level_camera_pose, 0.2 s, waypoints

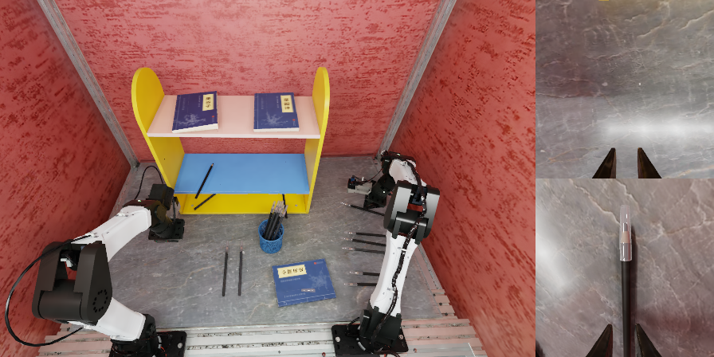R 386 818 581, -20 98 4, 36 3 93, 19. L -319 780 424, -1 97 23, 100 0 3, 18. Camera 855, 0 75 66, 100 0 0
R596705395480598504536503593019 L420695356499597523600500503018

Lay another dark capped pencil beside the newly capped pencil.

R596708396481598506535502594019 L420695356499597523600500503019
